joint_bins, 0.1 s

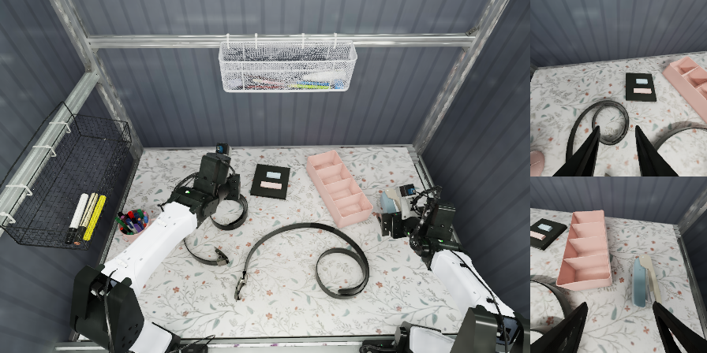R joints -12 69 36 -5 -16 -15, 350 -339 131, 80 10 -59, 15 -99 4, 87. L joints -24 87 73 -26 -12 -11, 416 152 226, 77 -13 -62, -15 -99 2, 46. Camera -111 44 898, 62 0 -78, -1 -100 -1

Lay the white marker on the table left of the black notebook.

122 130 140 103 125 112 224 134 117 132 114 132 132 93
